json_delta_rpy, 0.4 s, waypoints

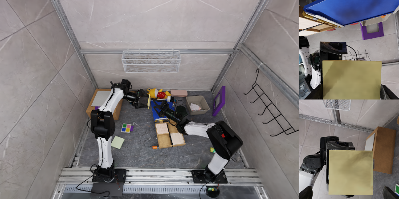R 378 25 247, 57 82 7, 19 -5 -98, 92. L 406 76 249, -7 -93 -35, 97 -15 19, 75. Camera -122 54 892, 65 1 -76, 1 -100 0

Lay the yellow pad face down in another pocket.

{"right": {"position": {"x": 0.0, "y": 0.0, "z": -0.3}, "rotation": {"roll": -0.1, "pitch": -0.1, "yaw": 0.0}, "grip": 1.00}, "left": {"position": {"x": -6.1, "y": -9.3, "z": 0.5}, "rotation": {"roll": 0.3, "pitch": -0.2, "yaw": -1.4}, "grip": 0.37}}
